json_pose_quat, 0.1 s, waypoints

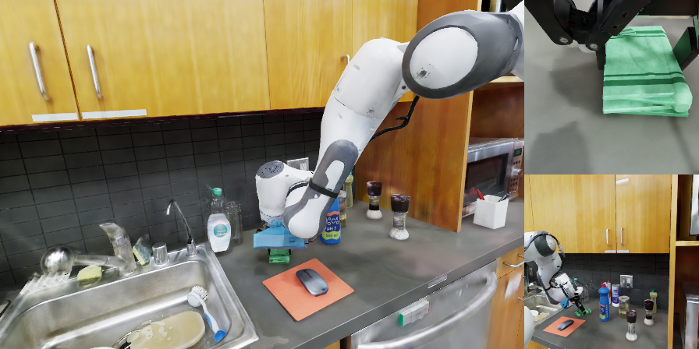R 668 245 15, 39 -22 -90, -50 -86 -1, 62. Camera -21 575 441, 90 -38 -21, -40 -91 -8
{"arm": {"position": [0.668, 0.245, 0.015], "rotation": [0.054, 0.939, -0.256, 0.222], "gripper": 0.062}}

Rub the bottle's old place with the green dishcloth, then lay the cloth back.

{"arm": {"position": [0.661, 0.259, 0.015], "rotation": [0.059, 0.940, -0.264, 0.205], "gripper": 0.022}}
